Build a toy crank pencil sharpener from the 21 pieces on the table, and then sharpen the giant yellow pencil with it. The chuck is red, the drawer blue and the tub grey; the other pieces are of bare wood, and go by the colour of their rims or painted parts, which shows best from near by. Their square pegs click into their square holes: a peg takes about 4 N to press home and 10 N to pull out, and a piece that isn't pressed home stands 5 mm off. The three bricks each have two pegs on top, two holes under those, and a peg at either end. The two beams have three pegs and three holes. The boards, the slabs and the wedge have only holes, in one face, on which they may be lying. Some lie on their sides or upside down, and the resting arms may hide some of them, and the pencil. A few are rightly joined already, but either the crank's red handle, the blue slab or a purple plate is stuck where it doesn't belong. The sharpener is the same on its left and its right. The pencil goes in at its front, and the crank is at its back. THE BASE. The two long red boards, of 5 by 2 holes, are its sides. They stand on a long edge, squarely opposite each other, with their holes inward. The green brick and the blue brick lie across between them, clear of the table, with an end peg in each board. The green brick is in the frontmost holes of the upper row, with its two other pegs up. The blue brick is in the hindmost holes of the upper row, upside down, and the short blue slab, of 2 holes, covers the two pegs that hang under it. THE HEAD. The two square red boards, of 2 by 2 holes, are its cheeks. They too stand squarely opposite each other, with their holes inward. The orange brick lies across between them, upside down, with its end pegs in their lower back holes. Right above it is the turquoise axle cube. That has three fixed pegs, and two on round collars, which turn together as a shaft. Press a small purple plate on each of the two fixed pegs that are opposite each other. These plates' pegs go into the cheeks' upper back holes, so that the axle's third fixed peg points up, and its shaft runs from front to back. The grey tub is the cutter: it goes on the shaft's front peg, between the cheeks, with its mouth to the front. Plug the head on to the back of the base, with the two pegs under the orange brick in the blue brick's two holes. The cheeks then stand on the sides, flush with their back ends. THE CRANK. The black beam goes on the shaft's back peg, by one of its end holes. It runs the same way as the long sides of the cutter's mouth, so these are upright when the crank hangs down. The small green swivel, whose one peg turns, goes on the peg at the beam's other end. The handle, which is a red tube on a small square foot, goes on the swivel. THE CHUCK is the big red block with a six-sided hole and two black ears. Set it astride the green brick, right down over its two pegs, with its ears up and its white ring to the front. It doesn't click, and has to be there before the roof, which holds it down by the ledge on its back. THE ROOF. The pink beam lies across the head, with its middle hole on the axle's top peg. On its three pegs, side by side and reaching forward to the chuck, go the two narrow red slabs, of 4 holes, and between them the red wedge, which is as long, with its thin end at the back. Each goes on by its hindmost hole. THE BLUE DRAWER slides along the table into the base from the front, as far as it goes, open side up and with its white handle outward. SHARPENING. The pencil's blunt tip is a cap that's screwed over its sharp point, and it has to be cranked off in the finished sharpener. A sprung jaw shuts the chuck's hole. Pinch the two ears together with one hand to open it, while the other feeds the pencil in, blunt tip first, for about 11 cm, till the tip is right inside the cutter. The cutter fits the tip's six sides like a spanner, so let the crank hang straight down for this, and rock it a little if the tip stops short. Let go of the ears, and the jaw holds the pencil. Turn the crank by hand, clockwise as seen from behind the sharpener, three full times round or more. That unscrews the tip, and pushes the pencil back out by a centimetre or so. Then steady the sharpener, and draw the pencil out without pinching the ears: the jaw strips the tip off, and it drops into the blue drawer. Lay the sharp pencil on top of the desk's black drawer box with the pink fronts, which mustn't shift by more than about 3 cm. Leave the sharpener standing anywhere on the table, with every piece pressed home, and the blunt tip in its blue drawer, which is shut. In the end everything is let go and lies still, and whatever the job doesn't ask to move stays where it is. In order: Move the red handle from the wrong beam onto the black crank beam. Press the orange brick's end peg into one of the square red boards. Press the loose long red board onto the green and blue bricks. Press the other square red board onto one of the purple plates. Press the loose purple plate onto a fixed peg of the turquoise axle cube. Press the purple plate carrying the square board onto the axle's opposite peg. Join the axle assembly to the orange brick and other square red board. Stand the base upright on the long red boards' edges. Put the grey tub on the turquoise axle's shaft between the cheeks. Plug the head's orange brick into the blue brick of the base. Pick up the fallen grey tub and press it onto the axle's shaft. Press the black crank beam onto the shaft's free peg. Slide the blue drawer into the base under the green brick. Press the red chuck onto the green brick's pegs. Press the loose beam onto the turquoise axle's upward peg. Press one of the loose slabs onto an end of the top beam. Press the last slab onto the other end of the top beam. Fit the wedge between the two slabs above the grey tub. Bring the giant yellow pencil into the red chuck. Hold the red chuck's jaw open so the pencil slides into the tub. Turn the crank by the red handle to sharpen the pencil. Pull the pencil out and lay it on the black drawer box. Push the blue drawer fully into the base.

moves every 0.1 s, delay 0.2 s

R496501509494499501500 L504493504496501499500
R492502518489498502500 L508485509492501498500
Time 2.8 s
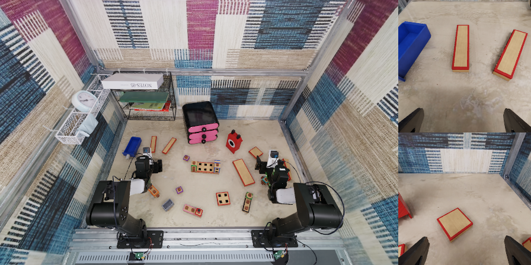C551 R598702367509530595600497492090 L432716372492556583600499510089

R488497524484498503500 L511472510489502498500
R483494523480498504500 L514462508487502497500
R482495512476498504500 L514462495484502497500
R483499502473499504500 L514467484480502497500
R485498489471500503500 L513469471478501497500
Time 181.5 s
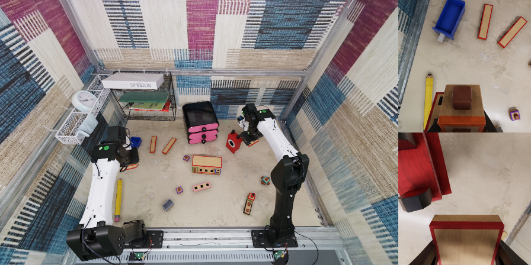C551 R574682383522595522587471539063 L423672347490590543596497529031

R506454441504502500490 L500499491
R505463431495496500490 L500499491
R483479439490493503490 L500500492
R461493449487492506490 L500500492
R442506466488494508490 L500500492
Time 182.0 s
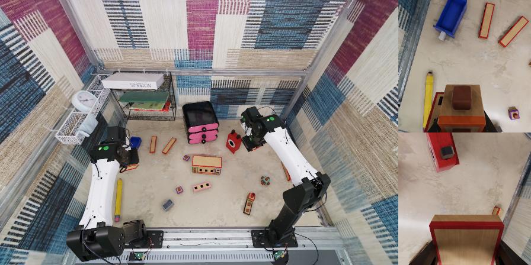C551 R570666364523593530588467533063 L423671347490590542595497530031

R434511479490498509490 L500500492
R433517489492502508490 L500500492
R434519492494504508490 L500500492
R435520490495505507490 L500501494
R436519489496505507490 L500502496
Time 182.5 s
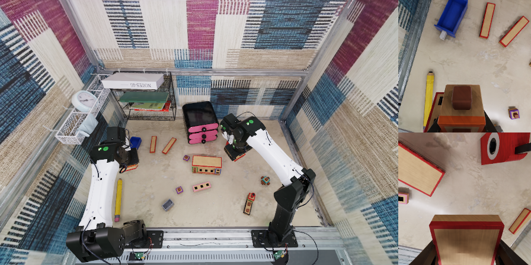C551 R546672355513598516586481547063 L423671346489590542595497531031

R436520487497505507490 L500503498
R436521485497505506490 L500503499
R437523481497506506490 L500503499
R437524479498506506490 L500502499
R441526474498506505490 L500502499
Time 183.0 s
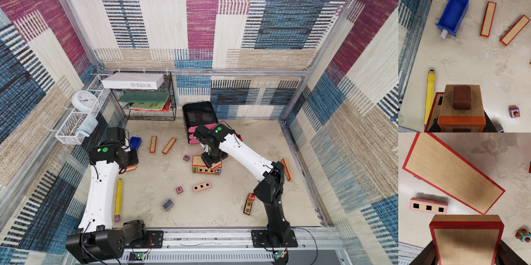C551 R519685349508599506587490548063 L423671345489590542595498531031

R442527472498506505490 L500502499
R446527471498506505490 L500502500
R449526470498506504490 L500502500
R458522473498506504490 L500502500
R464518477499505504490 L500502500
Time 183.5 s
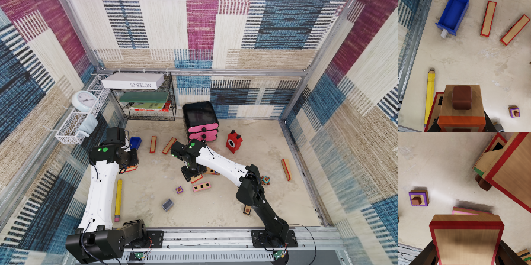C551 R497700338507600499588495547063 L423671345489590542595498531031

R474513482500505503490 L500502500
R478510487501504503490 L500502500
R483508492501504503490 L500502500
R487508495502503503490 L500502500
R491507499502502503490 L500502500
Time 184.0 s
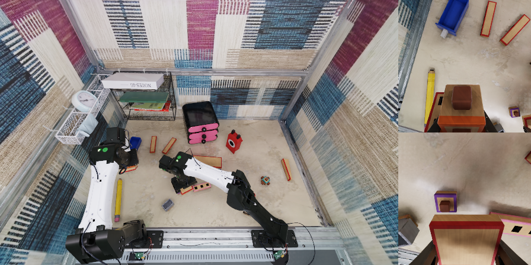C551 R486710328506600494589497545063 L423671345489590542595498531031

R494508500502502502490
R496503500502501502490
R495497501502501503490
R496495501502501502490
R496492501503501502490
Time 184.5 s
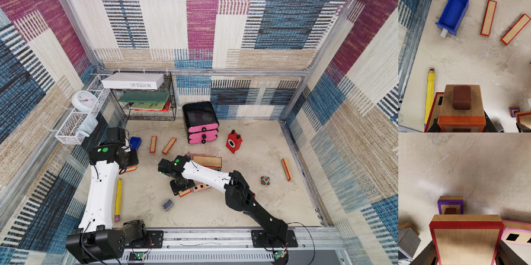C551 R484715327505600494590498544063 L423671344489590542595498531031

R497492501503501502490
R497492501503501502490
R497492501503501502490
R498492501503501501490
R498491501503501501490
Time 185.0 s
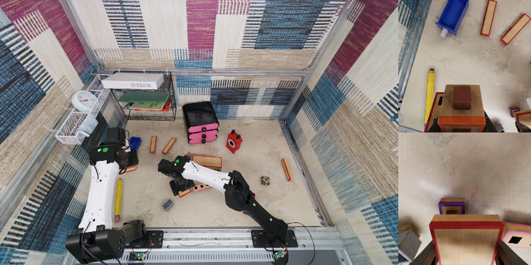C551 R484716327505600494590499544063 L423671344489590541595498531031

R498491501
R498491501
R498491501
R498491501
R498497501502501502490
R498502501502501502490
R498504501
R497502501503501502490
R498504501
R499504501
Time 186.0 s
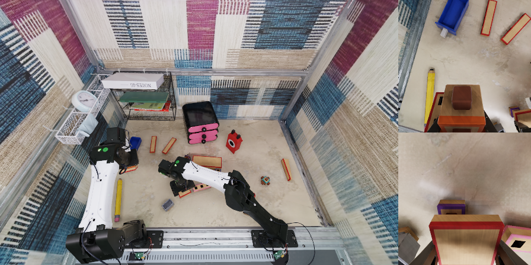C551 R484717327504600494590499544063 L423671344489590541595498531031

R498498501
R498494501
R498494501
R498494501
R498494501
R498494501
R499494501
R499494501
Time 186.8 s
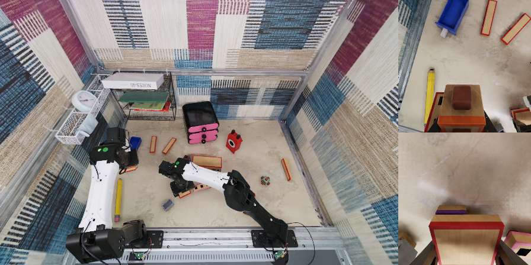C551 R484720327504600494590499543063 L423671344489590541595498531031

R499494501
R499495501
R499495501
R499495501
R499495501
R499495501
R499495501
R499496501
R499496501
R499496501
R499496501
R499496501
R499496501
R499496501
R499496501
R499496501
R499497501
R500498501
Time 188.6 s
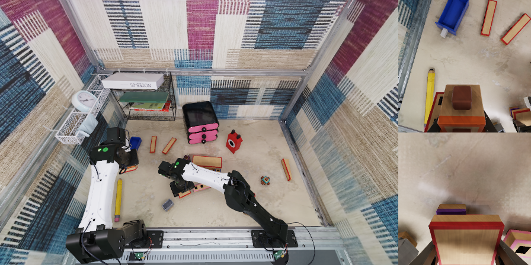C551 R484719327504600495590499543063 L423671345489590541595498531031

R500498501
R500498501
R500498501
R500498501
R500498501
R500498501
R500498501
R500498501
R500498501
R503505500499500498490
R505512498498500496490
R508519497498500495490
R511525496497499493490
R514531495496499491490
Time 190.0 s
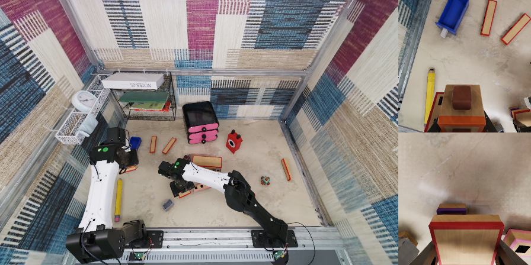C551 R484719327503600496590499543063 L423671345489590541595498531031

R516534494495500489490
R516533494495500489490
R516533494495500490490
R515533494495500490490
R515533494495500490490
R511523496496500492490
R507514498498500495490
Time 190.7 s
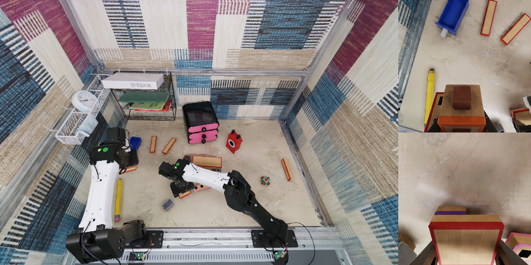C551 R484720327503600496590499543063 L423671345489590541595498531031

R503505500499500498490
R499495502500500501490
R499496501
R499497501
R499497501
R499497501
R499497501
R499497501
R499497501
R499497501
R499497501
R499497501
R499497501
R499497501
R500498501
hold
R502500500
R502500500
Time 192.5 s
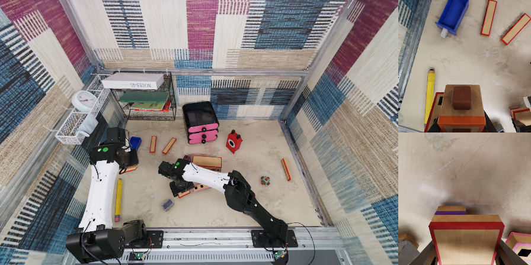C551 R483719328502600496590500543063 L423671345489590541595498531031

R502501500
R503501499
R503502499
R503502499
R502501499
R501500500
R500500500
R500502499500500500490
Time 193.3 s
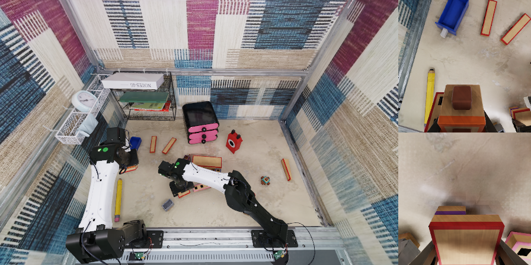C551 R483719328502600497590500543063 L423671345489590541595498531031

R502506499499500499523
R504508498499500498523
R503506498499500498521
R503507498
R503507498
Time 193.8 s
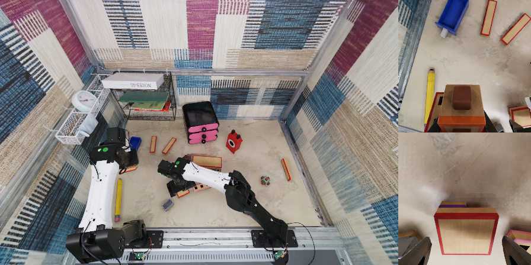C551 R482717328500600497590501543084 L423671345489590541595498531031

R503506498
R503506498
R503506498
R503496499
R502485499
R509470508500502499500
R518463516500505500500
R538463528500510499500 L497509512502499504490
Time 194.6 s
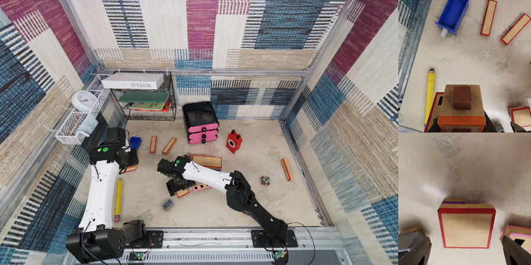C551 R481713329499600498590502543085 L423671345489590541595498531031

R553457541501514500500 L493517524504498508490
R562452548504516503500 L490531541509494514490
R566454547505517504500 L489538554515491518490
R560466536505514503500 L490537557522488521490
R551476529504512503500 L489530557527486521490
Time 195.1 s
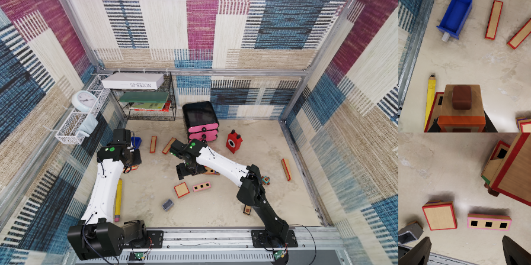C551 R497696342495600501596505528085 L422680350481589542595505532031

R536488519503508501500 L491520549532484520490
R525493513503505501500 L494513542535482519490
R512499508 L497508529537481516490
R505502505 L498505519538481514490
R500502504 L497500506540480511490
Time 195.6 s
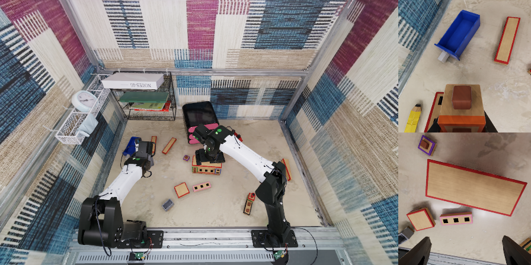C551 R516685350492599507599507512085 L423700363457571556588519543031

R500503504 L497497497540480509490
R501503503 L497493490538482506490
R501503503 L496490486536483504490
R501503503 L495491489530486501490
R501503503 L495494493524489500490
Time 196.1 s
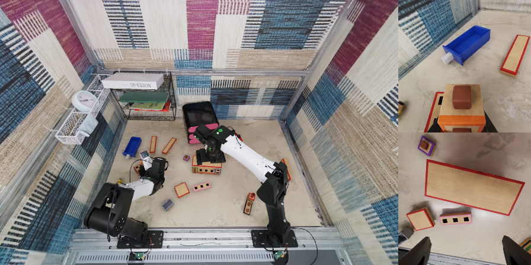C551 R516685350492599507599507512085 L424709360439542567578513562031

R501503503 L495497498518492499490
R501502503 L497499500513494499490
R501502503 L498497501510496498490
R501502502 L499495501507497498490
R501502502 L499495500505498499490
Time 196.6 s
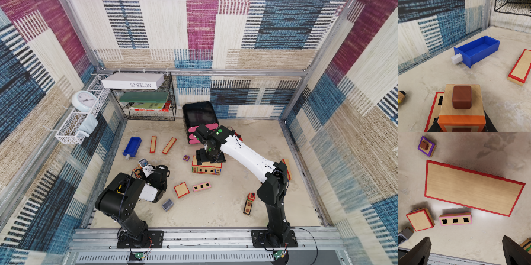C551 R516685350492599507599507512085 L423712357433529568572502570031

R502502502 L499496499503498500490
R501501502 L499497498503498500490
R501501502 L499498498
R501501502 L499498498
R501501502 L499499498
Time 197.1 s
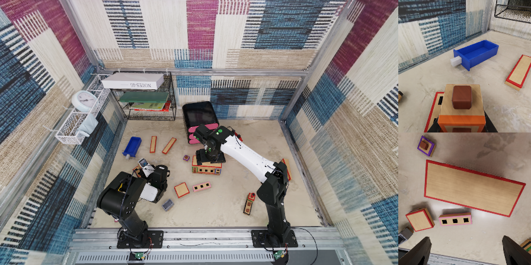C551 R516685350492599507599507513085 L423711357433527569571498570031

R501501502 L499499498
R501501502 L499499498
R501501502 L499500497
R501500502 L499500497
R501500502 L499500497
L499500498
L499500498
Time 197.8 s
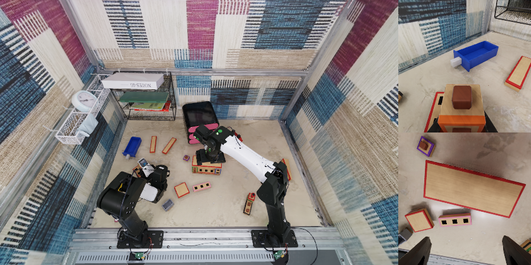C551 R516686351492599508599507513085 L423711357433526569571497570031

L499500498
L499500498
L499502497
L499505497
L499507497501498501490
L500508497
L500506498503498501490
L500505498503498500490
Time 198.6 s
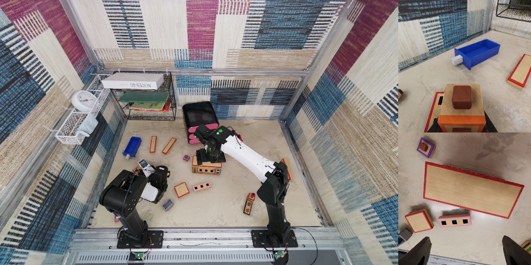C551 R516686351492599508599507513085 L423713357432526568571498571031

L500502498503498500490
L500499499503499500490
L500498499
L499499498
L499499498
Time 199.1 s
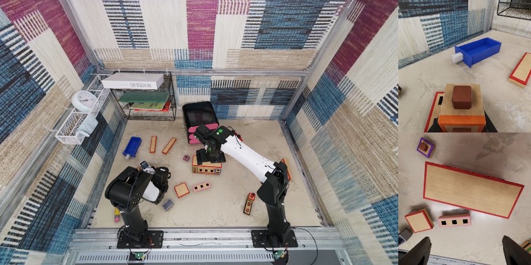C551 R516686351492599508599507513085 L423715357431525568570497571031

L499500498
hold
L499500498
L499501498
L499501498
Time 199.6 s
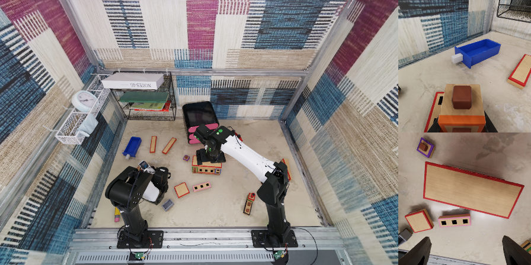C551 R516686351492599508599507513085 L423714357431524569570495571031

L499501498
L499501498
L499501498
R516501507500497498460 L499501498499499501523
R532502513500495497460 L500500498499499501523
R554504519499492495468 L500500499500500500521
R567503522499489495490
R571505517499485495494 L506503498498500499500
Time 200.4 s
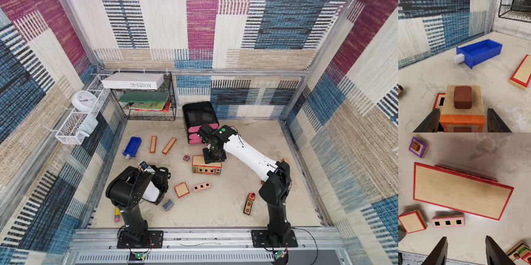C551 R523687353494600507599505514043 L423714356431524568569496572052

R571506512499482495500 L511506495497500498500
R569508504498480496500 L517507491496499497500
R569509500497479496500 L520505488497498496500
R569510493497479497500 L519501485498497497500
R568511488496478498500 L516500480498496498500
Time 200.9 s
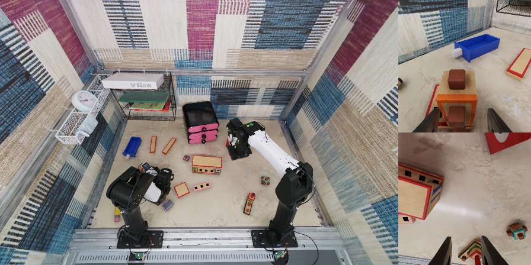C551 R554689358501600504597498525036 L427716355432526568570497571053

R565514480496477499500 L513497479496497499500
R562515476495477500500 L512492480496498500500
R553518473495478501500 L515487490490500497500
R546519473496478501500 L518484497485503494500
R529522479497481502500 L522480508478509489500
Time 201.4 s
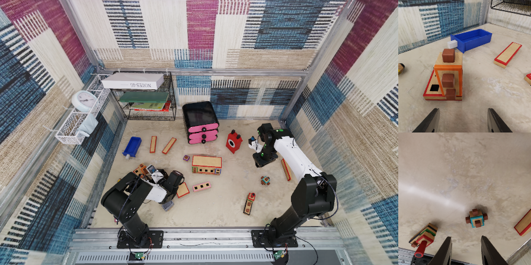C551 R585693350505600499591496542036 L436715350434530568570494571053

R517523486498485503500 L525481513471515485500
R505521496499489503500 L527477517469523483500
R499520500500493503500 L529474519470529483500
R496513503500496503500 L530466517475537484500
R495508502500498503500 L534458516480542485500
